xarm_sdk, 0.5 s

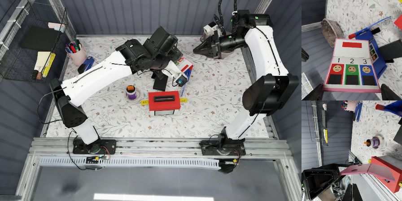R 317 -149 315, 5 91 -41, 7 -41 -91, 0. L 273 -50 295, 53 -48 -70, -36 62 -70, 77. Camera -196 23 840, 47 2 -88, 1 -100 -1
right.set_servo_cartesian([316.7, -149.4, 315.2, -114.0, -4.9, -1.3])
right.set_gripper_position(0)
left.set_servo_cartesian([272.8, -49.9, 294.8, -135.2, 8.7, -141.0])
left.set_gripper_position(722)

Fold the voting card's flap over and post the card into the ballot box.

right.set_servo_cartesian([328.1, -154.3, 245.4, -117.0, -15.3, 6.6])
left.set_servo_cartesian([267.4, -51.0, 292.2, -135.1, 7.7, -141.7])
left.set_gripper_position(340)
